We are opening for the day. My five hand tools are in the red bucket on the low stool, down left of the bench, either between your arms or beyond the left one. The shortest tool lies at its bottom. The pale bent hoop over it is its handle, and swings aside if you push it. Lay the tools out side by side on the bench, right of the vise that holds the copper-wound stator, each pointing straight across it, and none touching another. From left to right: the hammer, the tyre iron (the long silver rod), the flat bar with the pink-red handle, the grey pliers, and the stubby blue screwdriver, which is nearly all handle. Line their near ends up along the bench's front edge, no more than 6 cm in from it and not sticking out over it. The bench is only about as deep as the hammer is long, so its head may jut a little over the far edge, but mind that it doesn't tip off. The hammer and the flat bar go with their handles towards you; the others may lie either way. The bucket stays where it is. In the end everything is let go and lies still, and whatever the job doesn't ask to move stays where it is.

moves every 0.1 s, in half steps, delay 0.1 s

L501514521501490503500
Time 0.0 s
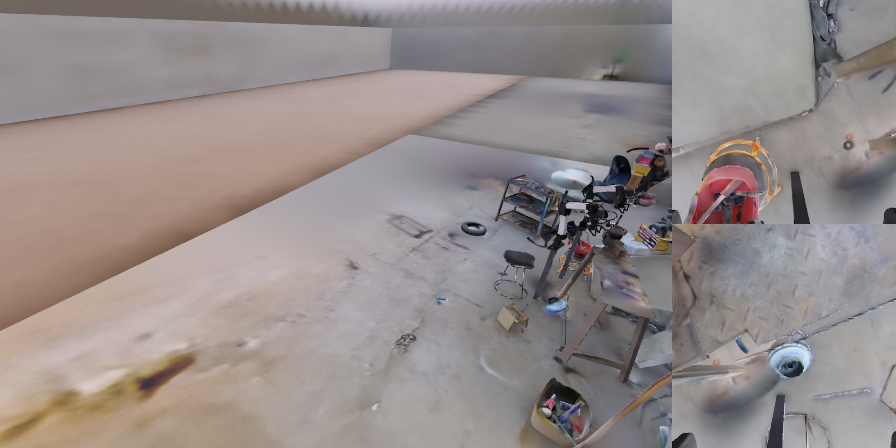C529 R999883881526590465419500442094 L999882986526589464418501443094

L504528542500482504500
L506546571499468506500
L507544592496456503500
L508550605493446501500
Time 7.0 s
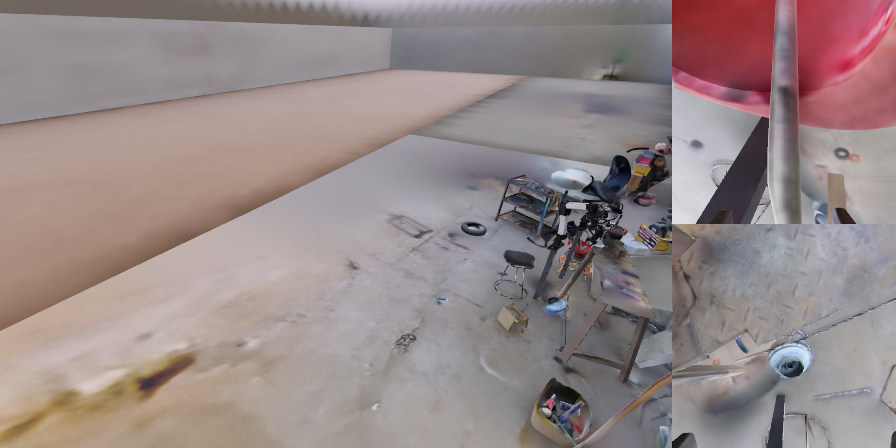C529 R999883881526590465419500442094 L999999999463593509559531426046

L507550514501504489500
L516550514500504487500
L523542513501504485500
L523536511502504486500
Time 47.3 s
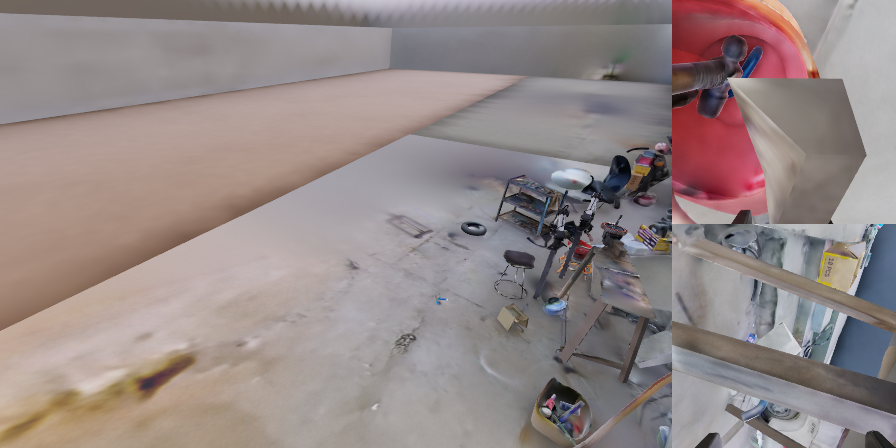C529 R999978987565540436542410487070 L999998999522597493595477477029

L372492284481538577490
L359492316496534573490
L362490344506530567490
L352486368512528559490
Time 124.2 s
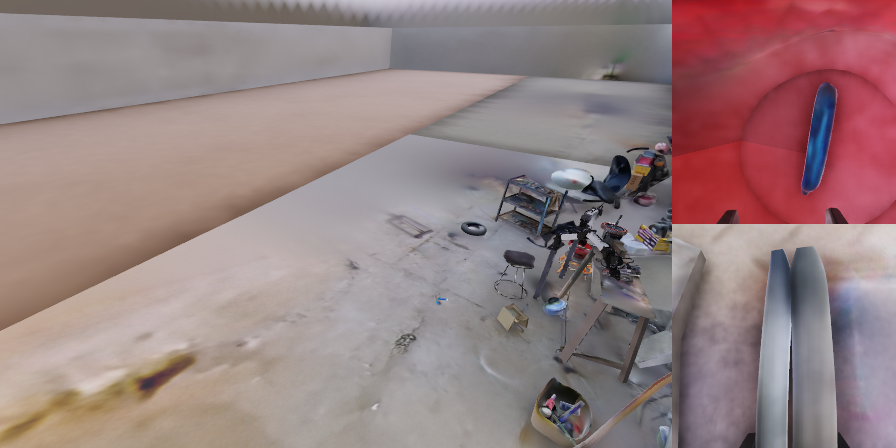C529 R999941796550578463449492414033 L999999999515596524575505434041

R500496496
R500496496
R500496496498500499525 L503512493
R500496496498500499525 L506524487499500497500
R502468492492500498522 L508538477
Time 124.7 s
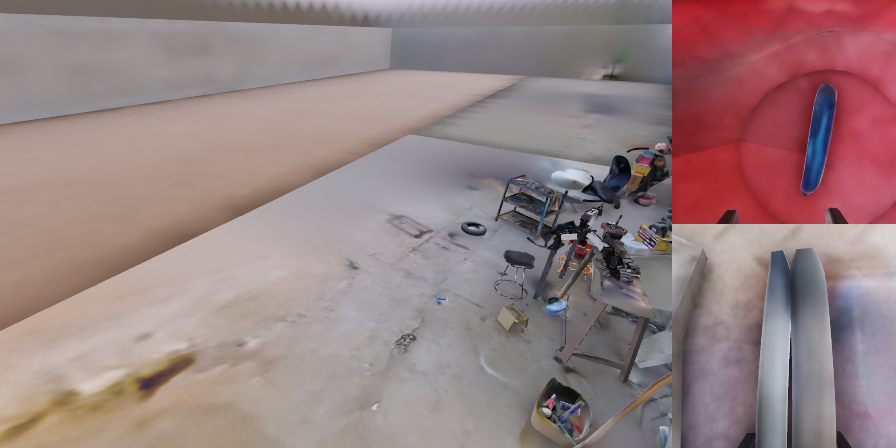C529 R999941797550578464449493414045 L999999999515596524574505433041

R501442489487502498500 L507542472498500495500
R501416489481502498500 L508546475500498491500
R502390487475500497500 L510546478502498490500
R502362487469500494500 L512546488503496488500
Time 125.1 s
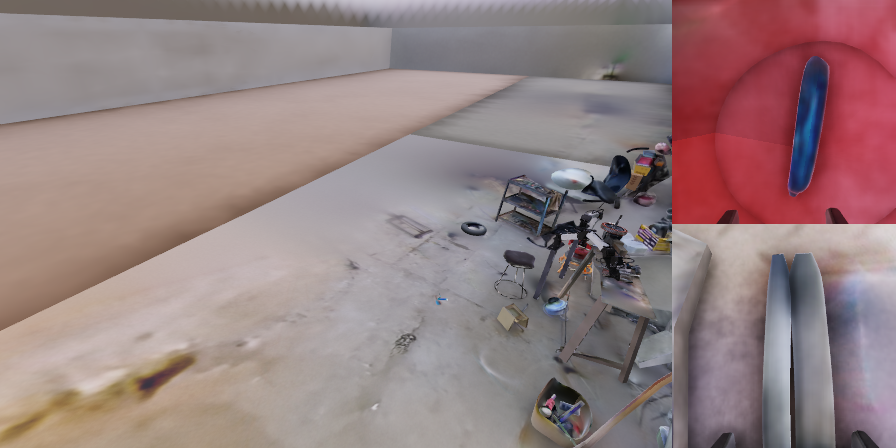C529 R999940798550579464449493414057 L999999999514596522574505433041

R503348488468500494500 L516542494503498488500
R504348520466494502489 L517538501505496489500
R506350549466488511489 L517534506504498491500
R506374594467480522494 L519530507504498491500
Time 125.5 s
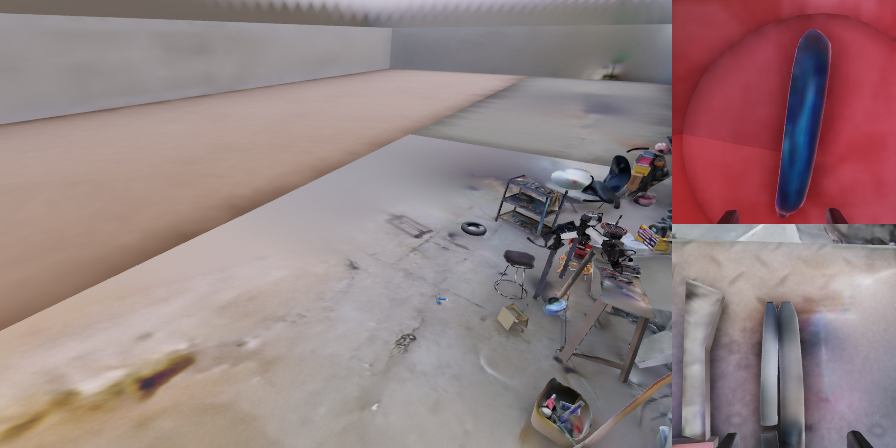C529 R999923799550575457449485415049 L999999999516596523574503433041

R511396618468474531500 L516526508503498493500
R519432642470468539500 L513520506503498495500
R521454643469464543500 L509516504
R514474644468464545500 L507510503502500496490
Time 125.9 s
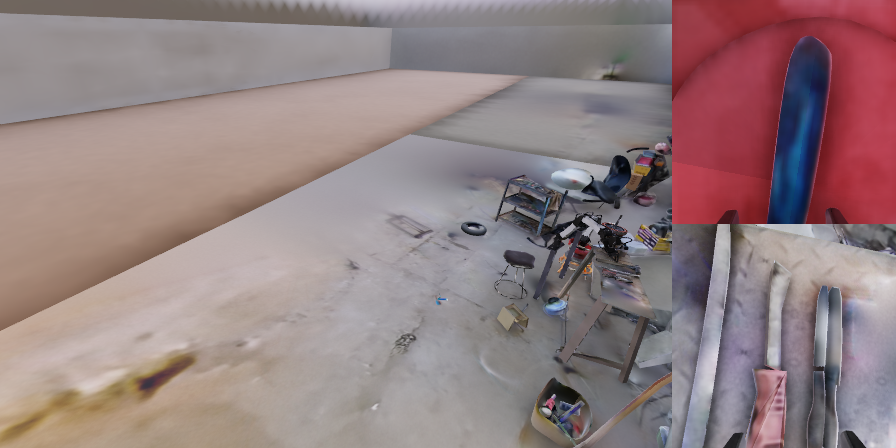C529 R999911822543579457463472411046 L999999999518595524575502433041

R507482640466464544500 L504510502501500498490
R504488637461464541500 L502508505502500501494
R504488632457462539500 L497506505
R505494629456460537500 L498506508
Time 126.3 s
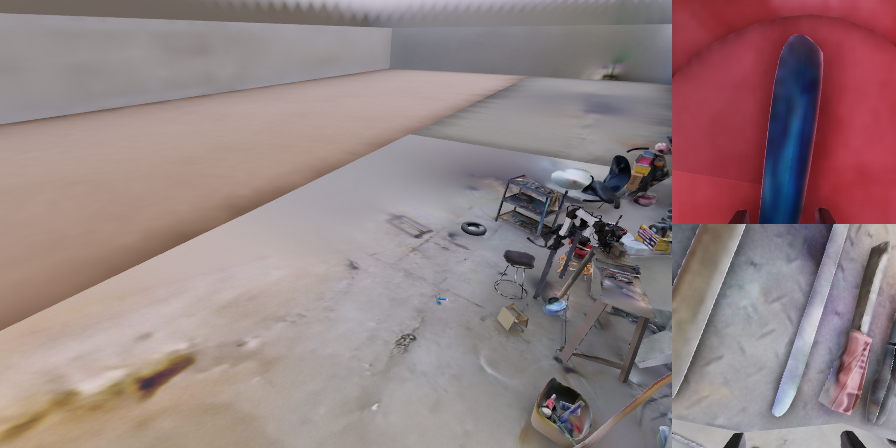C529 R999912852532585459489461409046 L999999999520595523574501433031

R505498624455460534500 L498506508
R508508623454458531500 L498506508
R509516626453458529500 L497506505
R517522619452454526500 L498506508
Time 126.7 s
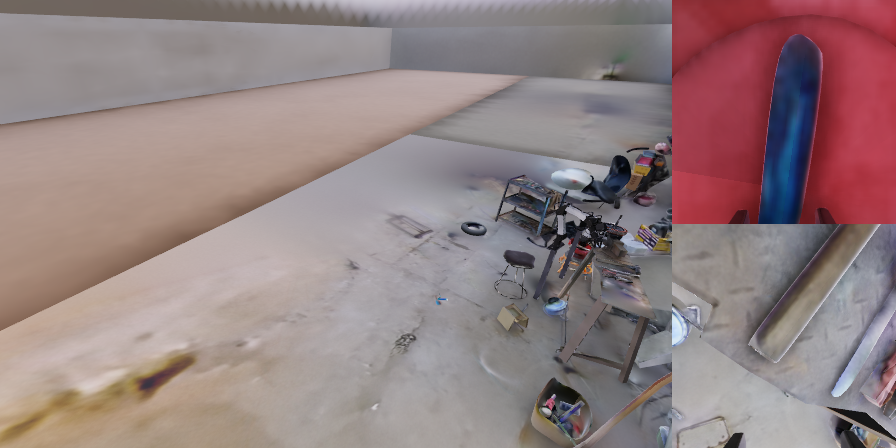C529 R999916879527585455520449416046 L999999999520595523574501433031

R522526612452454522500 L498506508
R532530595455458516500 L497506507
R540532583457462511500 L499506506
R547532573458466504500 L499506506
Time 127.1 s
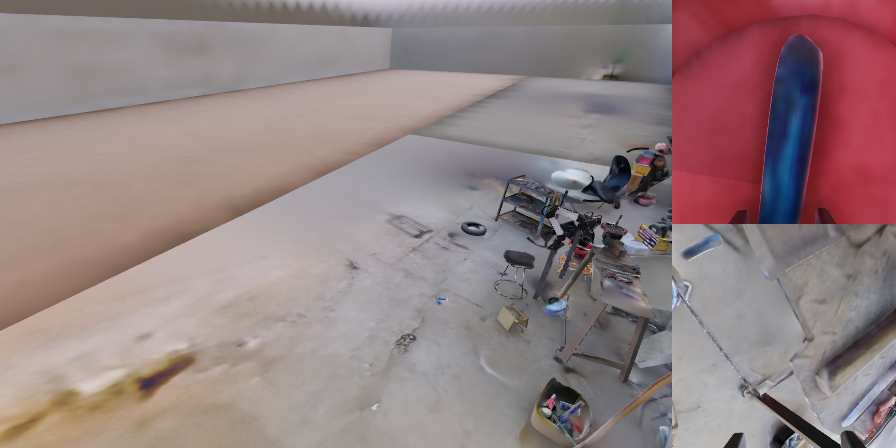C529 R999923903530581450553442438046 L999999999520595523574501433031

R555532570461468499500 L498506508
R558530574460470490500 L498506508
R562530578462470486500 L498506508
R563536587462468482500 L498506508
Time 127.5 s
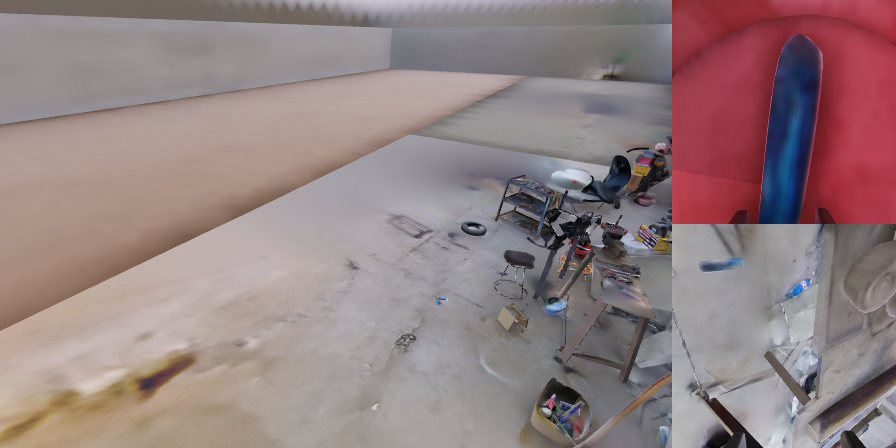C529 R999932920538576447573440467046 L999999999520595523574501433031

R561538595463466480500 L497506507
R556542611462460473500 L499506506
R553540622464456469500 L499506506
R546538632467452462500 L498506508
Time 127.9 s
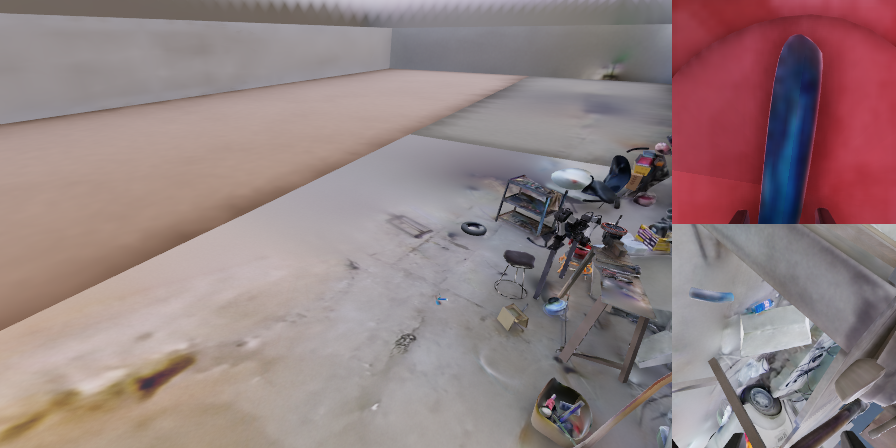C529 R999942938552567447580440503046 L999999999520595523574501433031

R540538639468450460500 L497506507
R529538640474452457500 L497506507
R522534641477454456500 L498506508
R517524628486460456500 L499506506
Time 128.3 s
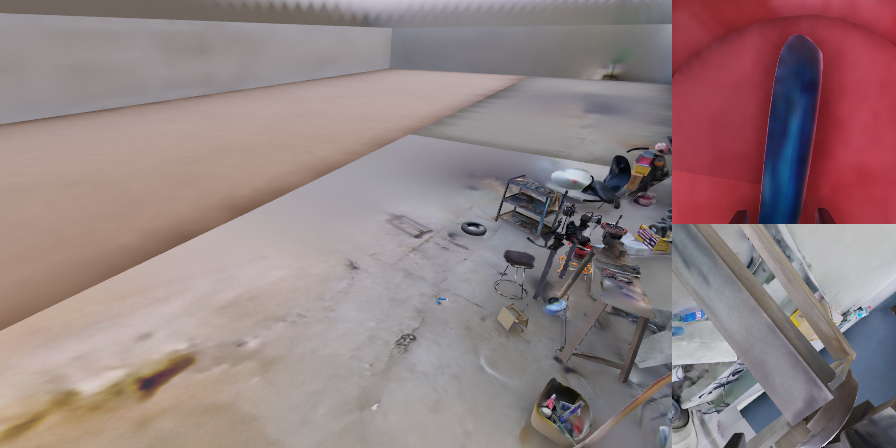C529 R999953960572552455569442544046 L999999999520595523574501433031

R517516623492464456500 L499506506
R514506602498472462500 L497506507
R508504586498478468500 L498506508
R508494553501488474500 L497506507
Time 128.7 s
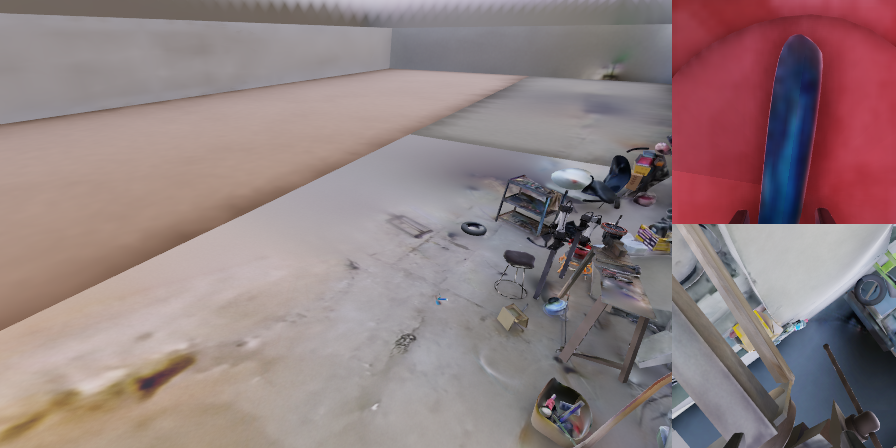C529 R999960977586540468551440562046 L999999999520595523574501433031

R508488530501494479500 L499506506
R506486512501498483500 L497506507
R506488507500498487500 L498506508
R504490506501500489500 L497506507
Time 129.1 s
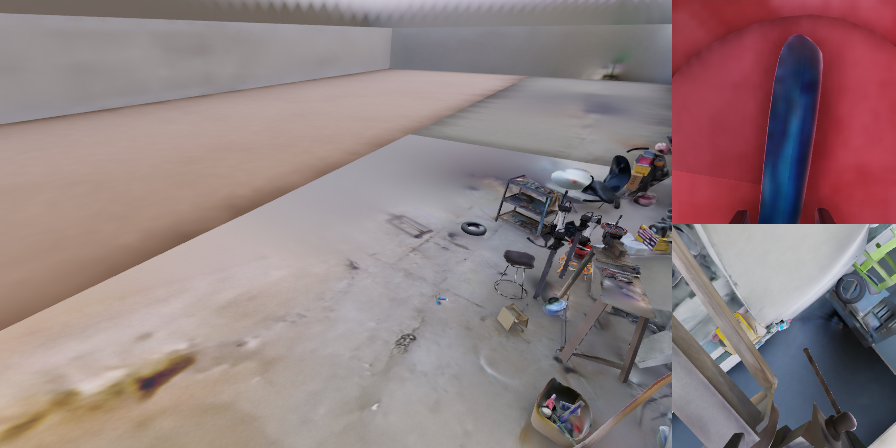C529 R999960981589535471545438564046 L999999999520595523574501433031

R503492504501500489500 L498506508
R501494503500500491500 L499506506
R501496503502500492500 L497506505
R501496503 L498506508
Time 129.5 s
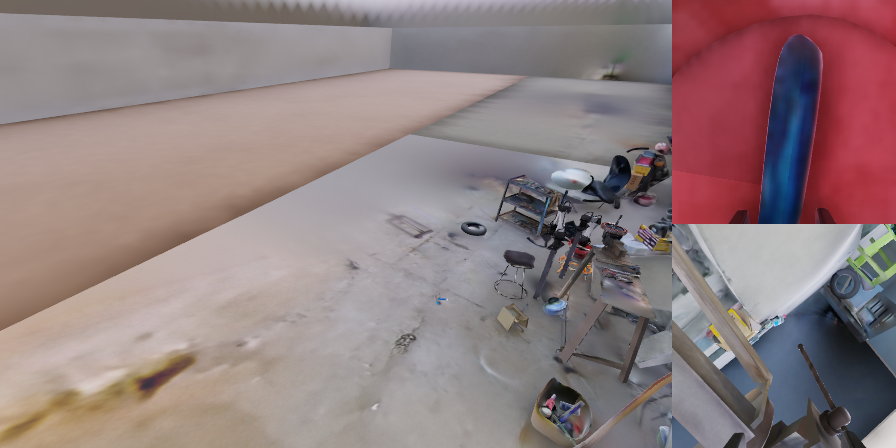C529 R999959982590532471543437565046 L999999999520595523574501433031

L498506508
L497506507
L498506508
L498506508
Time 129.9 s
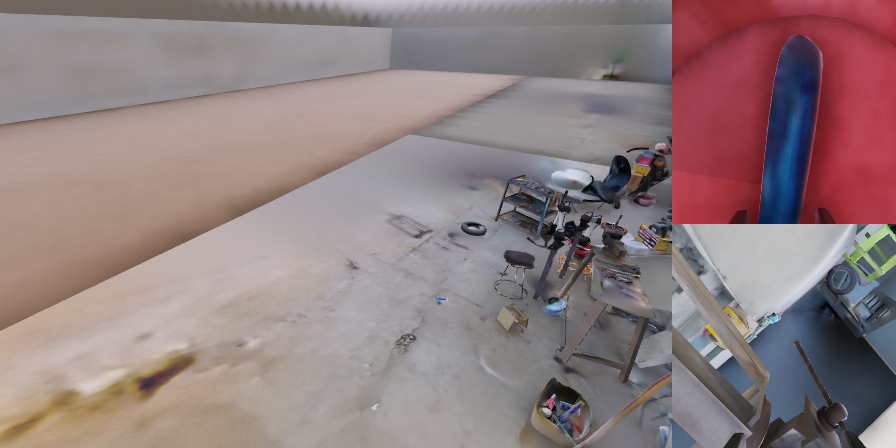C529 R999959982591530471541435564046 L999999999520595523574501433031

L499504506504498502494
L497502505504498502494
L497502507504498502472
L493502510504498502475
L494502508504498502485
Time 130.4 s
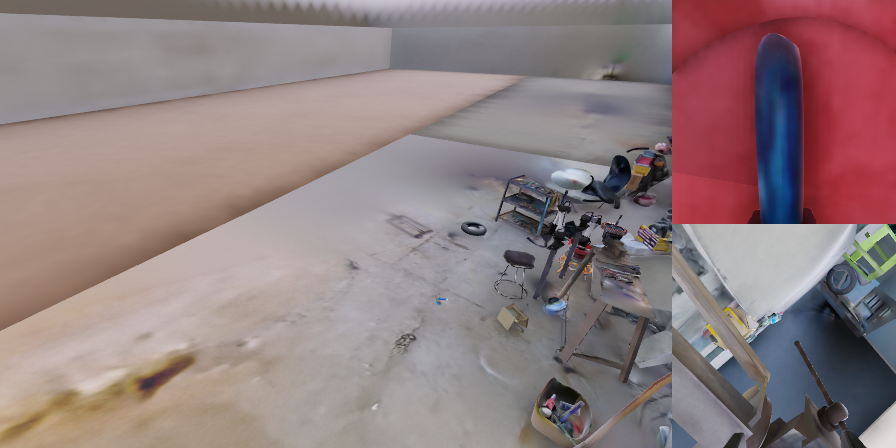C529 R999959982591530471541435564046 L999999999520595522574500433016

L495502506504498502485
L495502506504498502485
L502496510
L510488516504498500490
L510478516
L512466517
L514450518505498498490
L514434518505498498490
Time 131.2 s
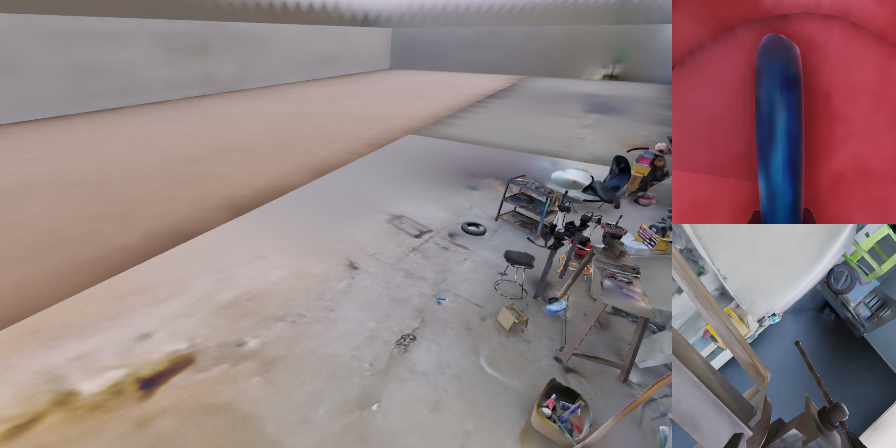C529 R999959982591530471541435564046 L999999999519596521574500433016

L524430525509498495490
L534430531511498492490
L539446534511498490490
L540458532510500489490
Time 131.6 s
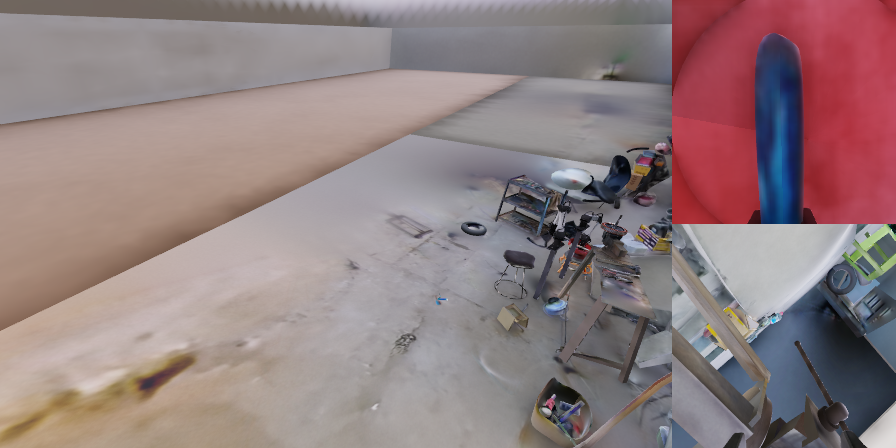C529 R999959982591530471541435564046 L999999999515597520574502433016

L540468532510500489490
L538468531510500489490
L538468531510500489490
L538468531510498489490
L536472531509498491490
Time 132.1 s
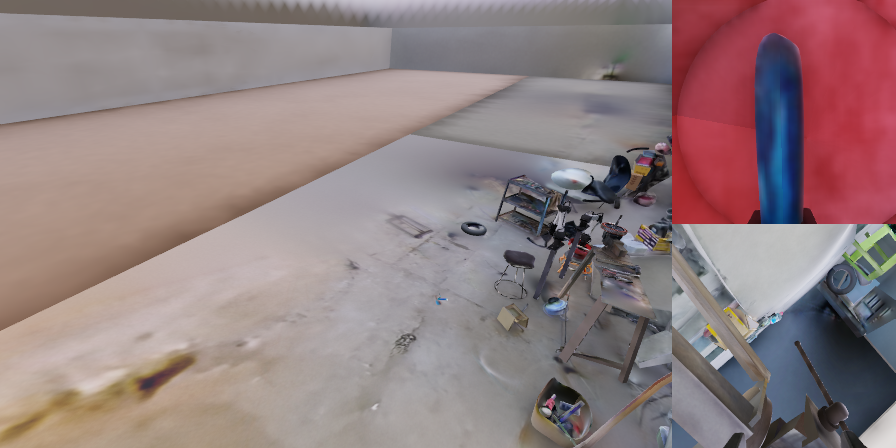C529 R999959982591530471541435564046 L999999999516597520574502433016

L528482524508500493490
L512492512
hold
L495502497
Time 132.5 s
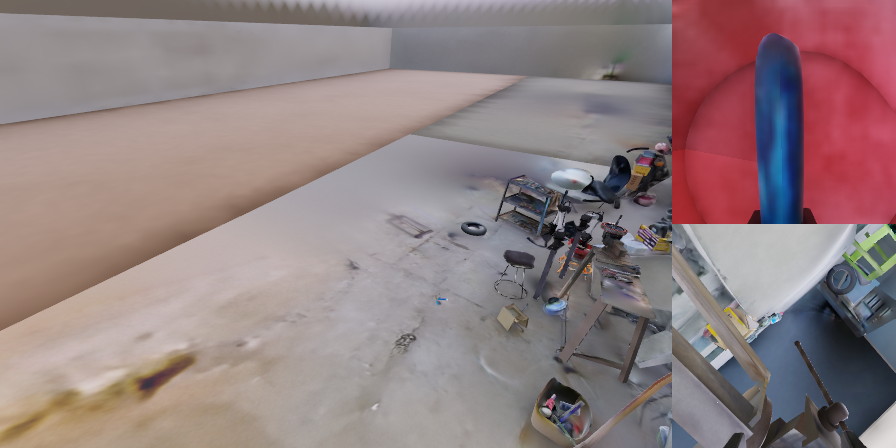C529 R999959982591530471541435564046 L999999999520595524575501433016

L495502497
L495502497
L495502497
L495502497
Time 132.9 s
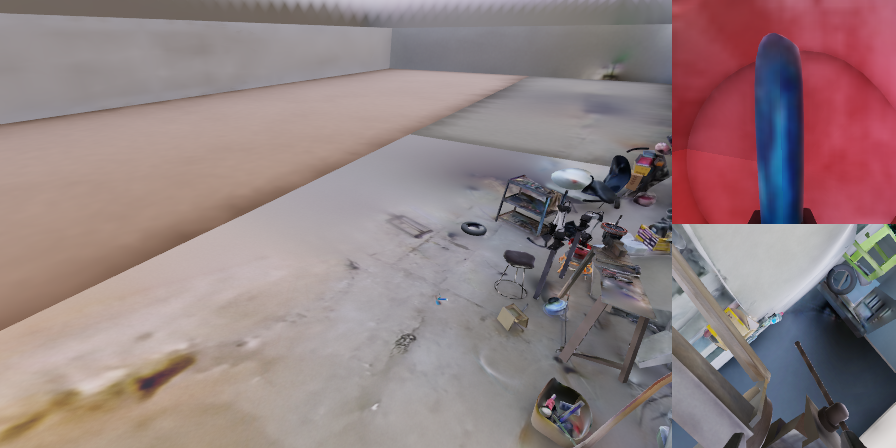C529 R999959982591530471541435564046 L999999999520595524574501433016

L497502496
L497502496
L497502496
L497502496
L507482494
L515464492
L518438495
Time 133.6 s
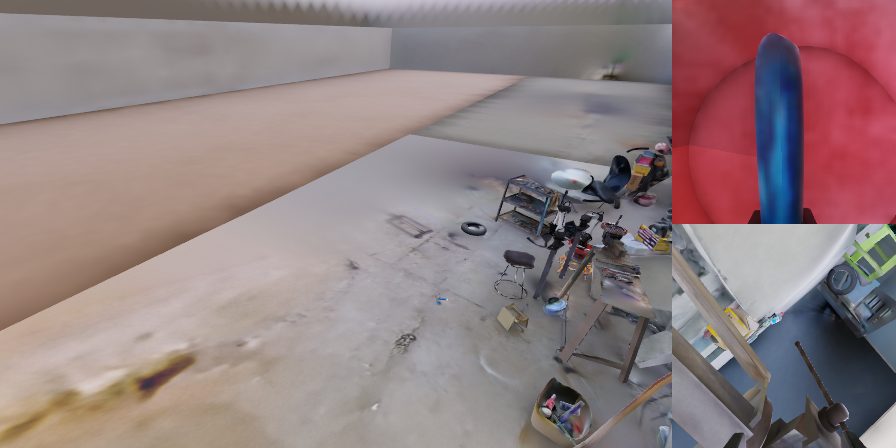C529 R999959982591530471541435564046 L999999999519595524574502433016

L529422505
L518416509
L502418510
L486420502
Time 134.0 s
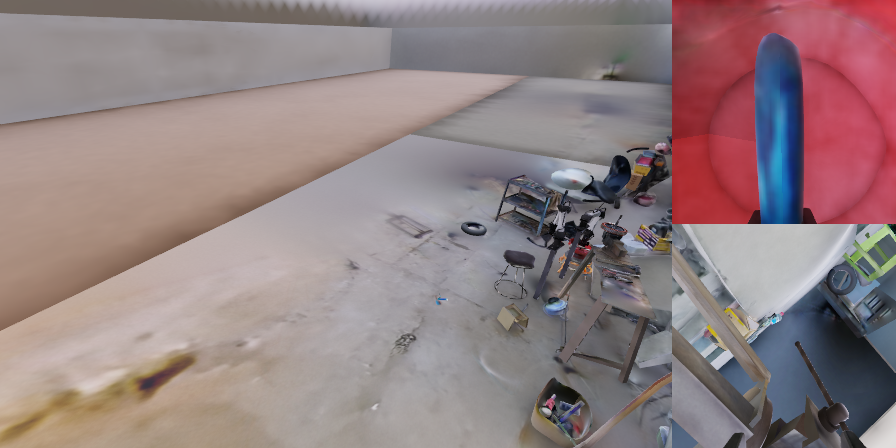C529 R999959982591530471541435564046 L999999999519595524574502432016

L483422499
L495420506500500500490
L511420514499504502490
L519414511497512507490
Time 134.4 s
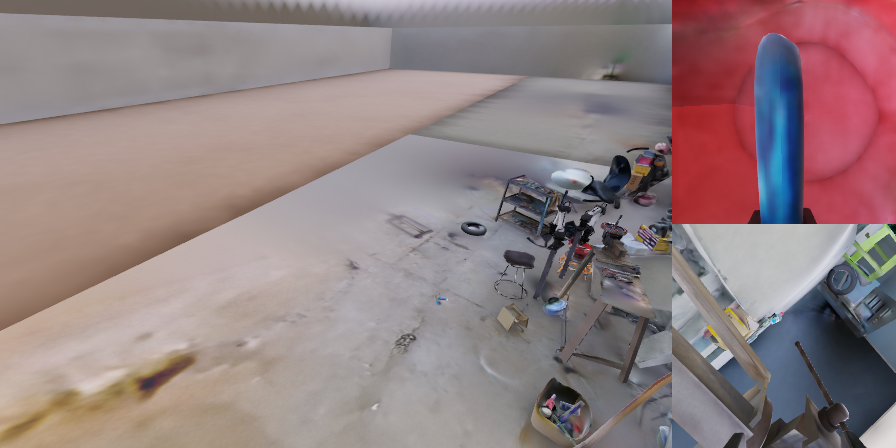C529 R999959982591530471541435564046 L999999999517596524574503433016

L511412501493520514490
L495406469488534525490
L482404440485546533490
L477402409485562537490
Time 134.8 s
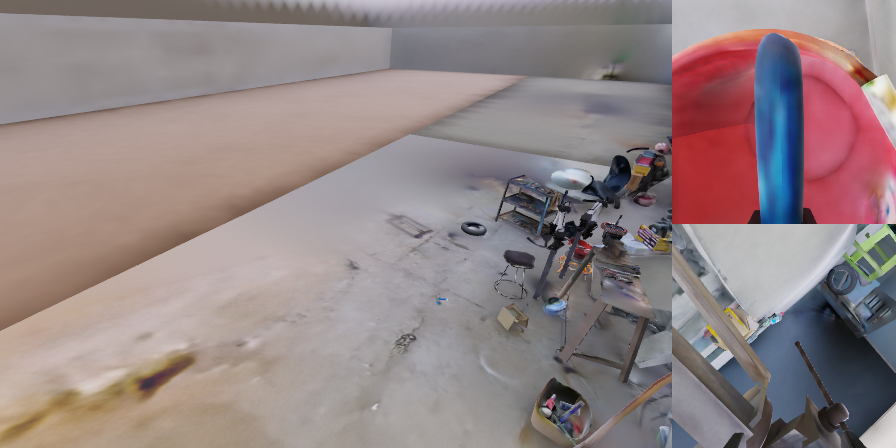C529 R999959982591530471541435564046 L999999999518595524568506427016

L476402387484576539490
L468414372483582541490
L460422370483584541490
L447440369482584542490
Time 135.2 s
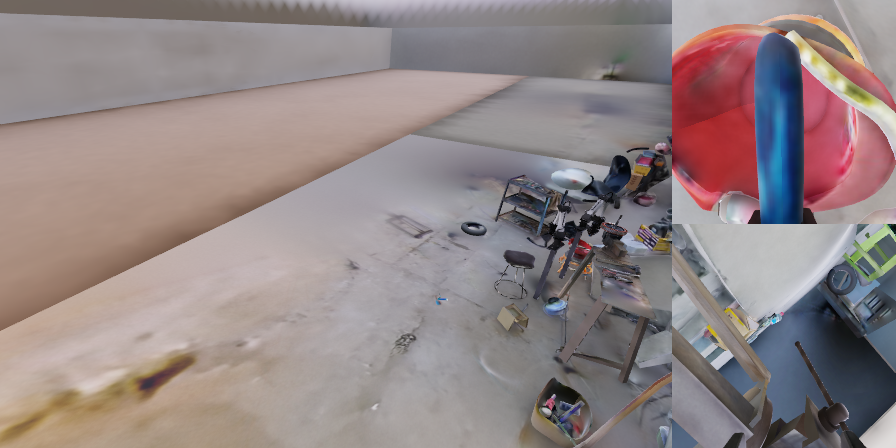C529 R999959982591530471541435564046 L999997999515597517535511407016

L438448369482584542490
L426466372483582545490
L416478374482580547490
L404490381482578551490
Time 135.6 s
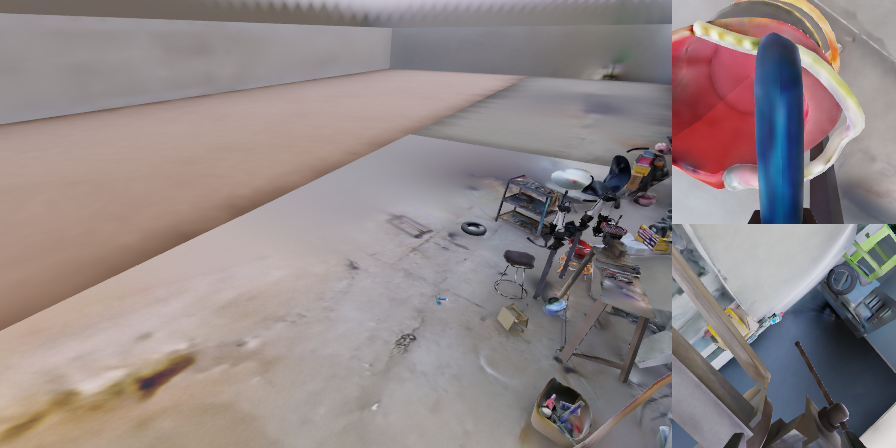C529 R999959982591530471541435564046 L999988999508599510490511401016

L396496389484576552490
L390496395484576552490
L388496400484576552490
L380496408483574554490
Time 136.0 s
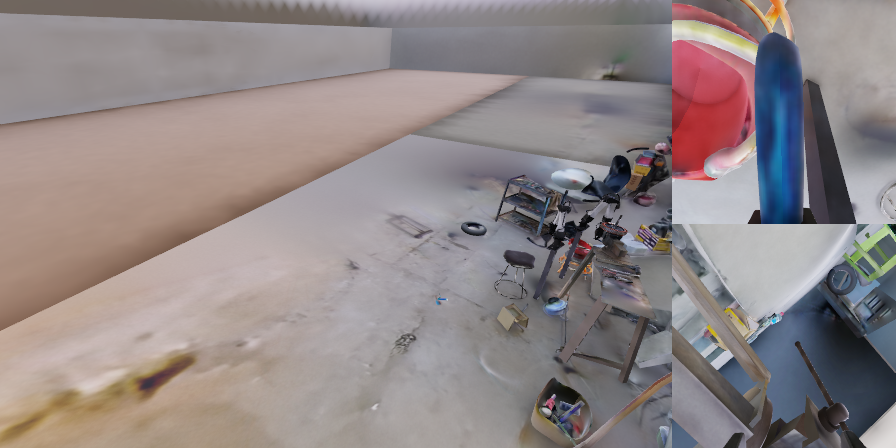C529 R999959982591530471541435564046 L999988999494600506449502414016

L372498415487572556490
L364498422488572558490
L359496429488572558490
L356492434488570558490
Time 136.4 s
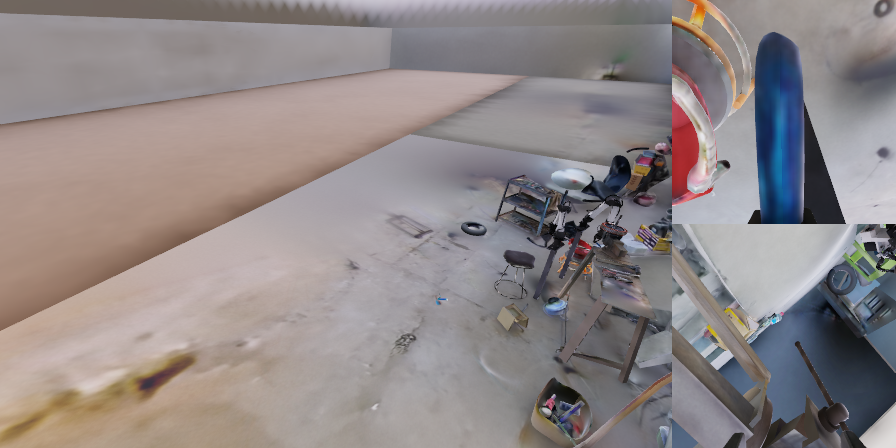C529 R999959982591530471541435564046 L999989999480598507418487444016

L354488440490570559490
L351484445490568559490
L350482451490568559490
L348478461488566558490
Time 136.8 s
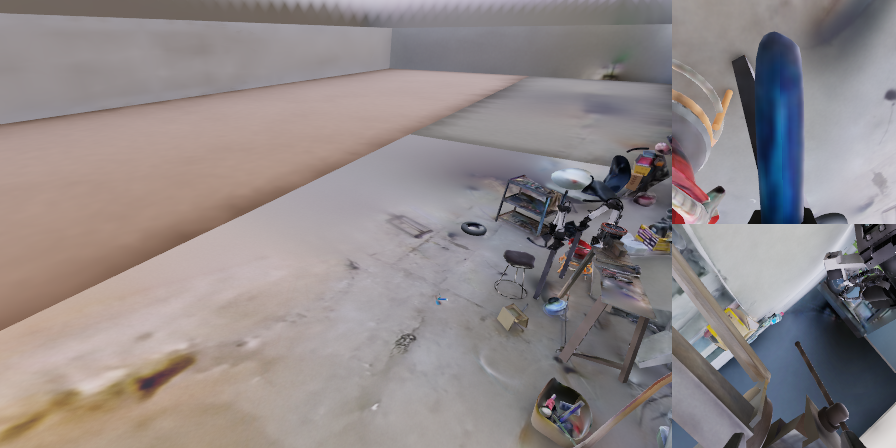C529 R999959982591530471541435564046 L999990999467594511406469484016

L347476467488564558490
L348470475484562561490
L351468478483560563490
L357462485478556565490
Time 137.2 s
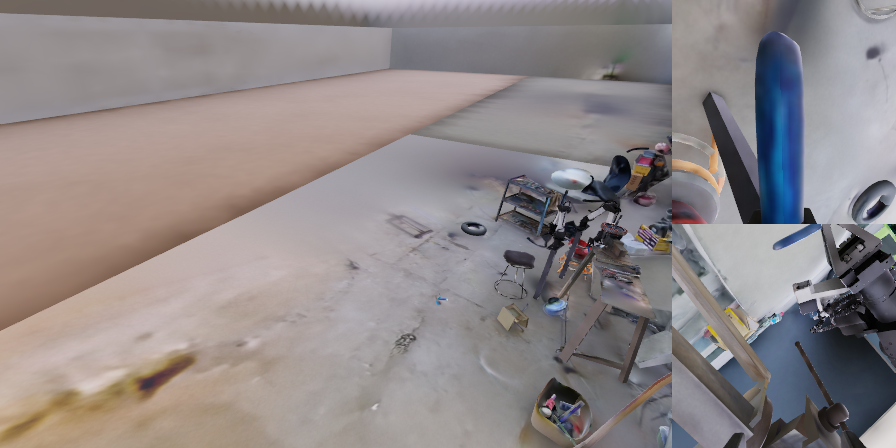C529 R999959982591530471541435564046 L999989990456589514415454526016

L361460489475552568490
L372454495469548570490
L381452490461544572490
L390450485454538573490
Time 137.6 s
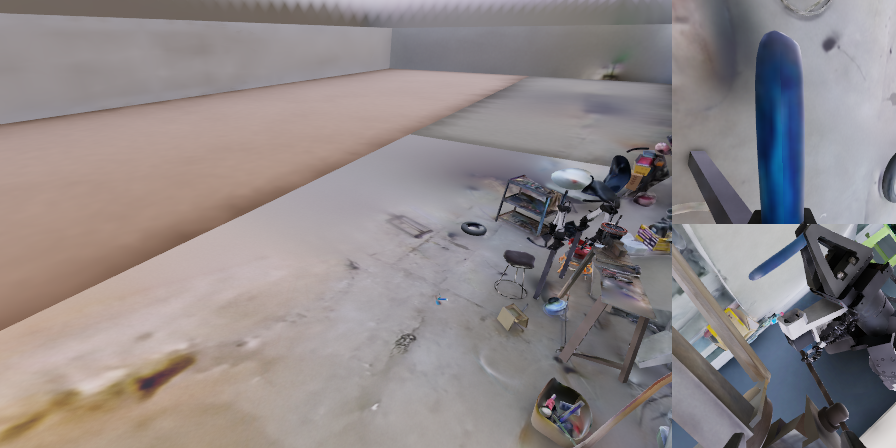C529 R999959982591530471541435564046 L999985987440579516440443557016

L396448486451534576490
L407448491454530573490
L417446498457528572490
L428448502462524566490
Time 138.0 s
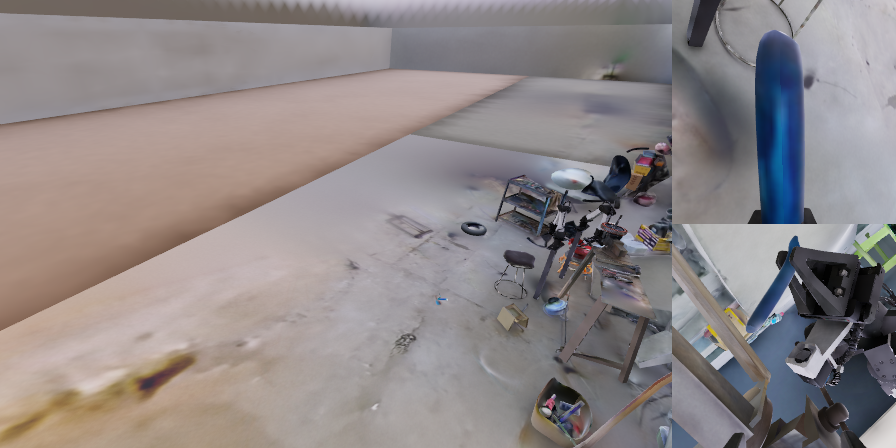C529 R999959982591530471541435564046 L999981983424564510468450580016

L437450503466520562490
L447454508474514554490
L455458510481512549490
L465464512493508539490
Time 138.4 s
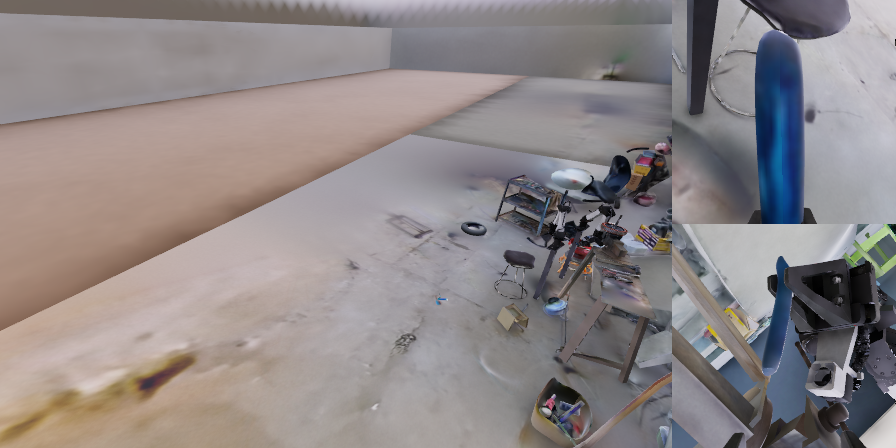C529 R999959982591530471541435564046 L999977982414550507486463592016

L472470513501506531490
L476474513505504527490
L480478515509502524490
L481480513509500522490
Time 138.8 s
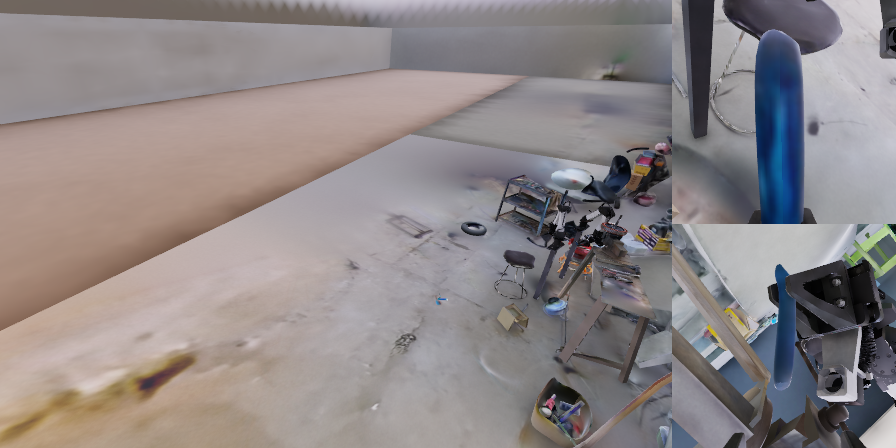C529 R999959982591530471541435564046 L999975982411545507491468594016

L482480514512500521490
L483482512511500519490
L488482507508500515490
L492484503506500512490
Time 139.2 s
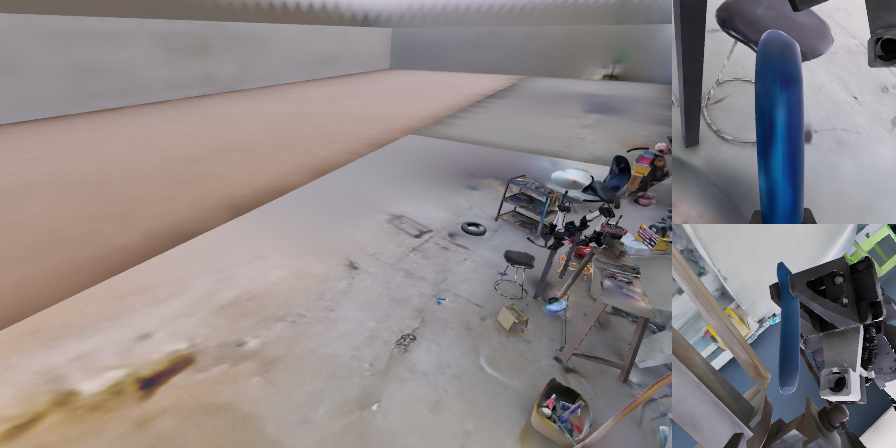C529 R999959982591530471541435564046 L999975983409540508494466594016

L496488500506500507490
L499494502505500503490
L500498504
L502502505
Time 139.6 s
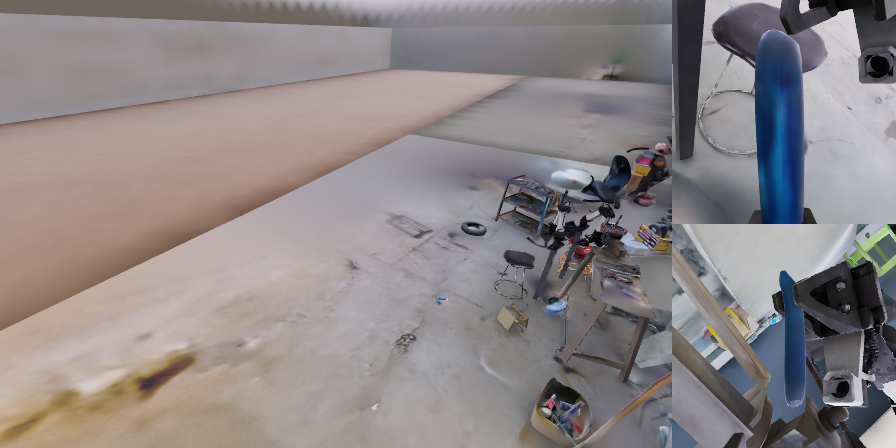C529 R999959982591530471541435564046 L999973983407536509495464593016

L501502503
hold
hold
hold
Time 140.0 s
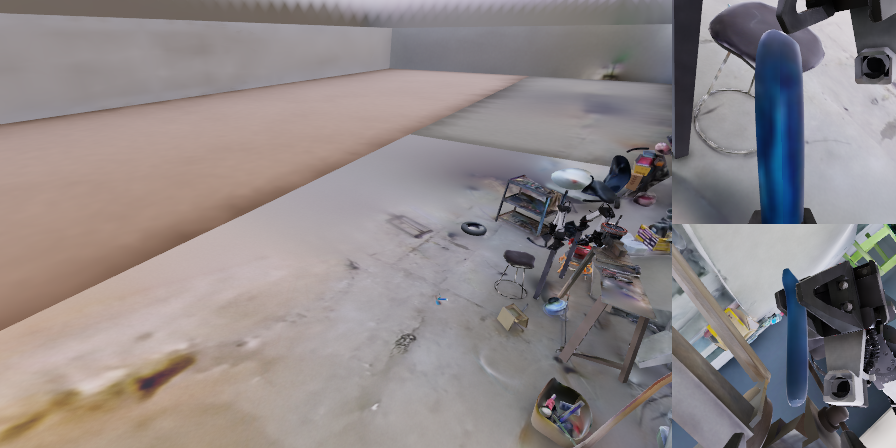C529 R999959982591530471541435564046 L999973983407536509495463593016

R506502496502500501514
R512502494502500501514
R520502492502500501507
R527502495504498500500
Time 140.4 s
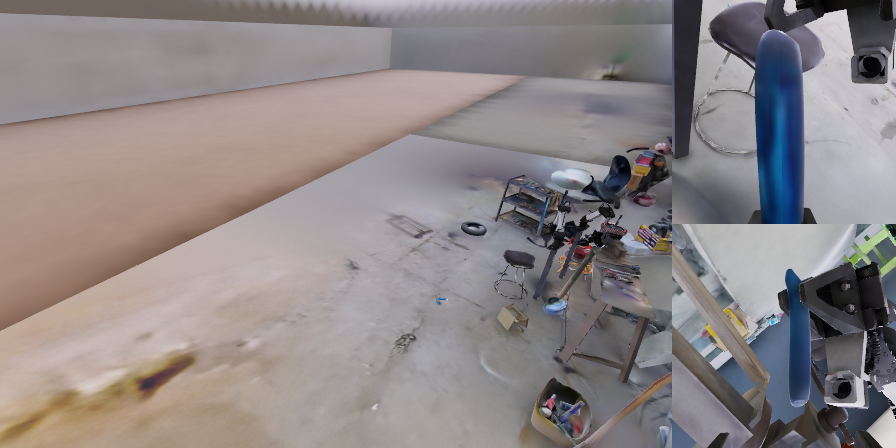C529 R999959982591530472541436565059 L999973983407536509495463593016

R536502495507500499500
R540504499507498499500
R545504504507498499500
R544504505508498497500
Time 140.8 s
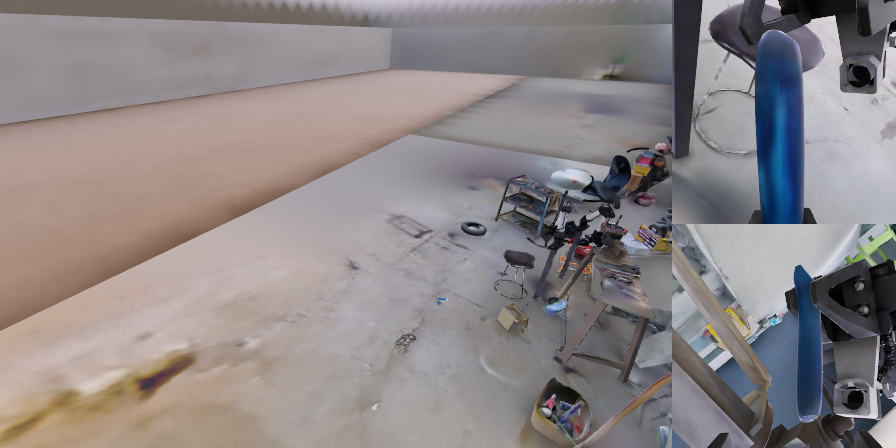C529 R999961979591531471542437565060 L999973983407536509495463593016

R543502507508498497500
R540500508508496497500
R533498509508496497500
R530496507508496497500
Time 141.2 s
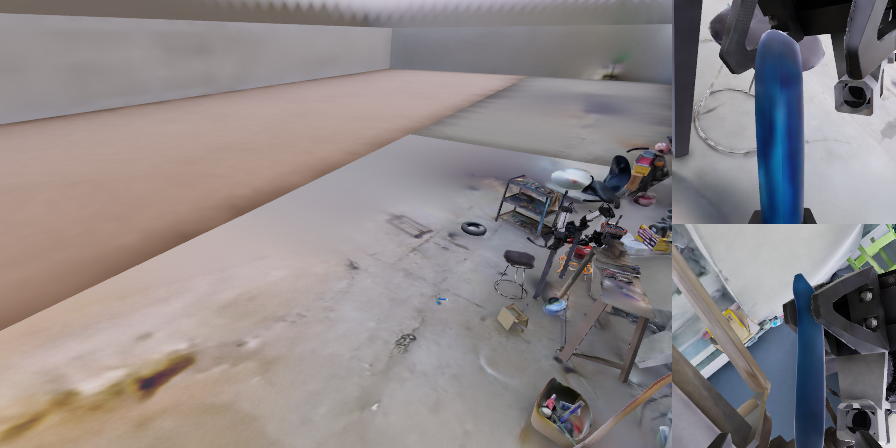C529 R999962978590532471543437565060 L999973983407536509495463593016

R527496508508498497500
R526496506508498497500
R522496506508498497500
R523496507509498495500
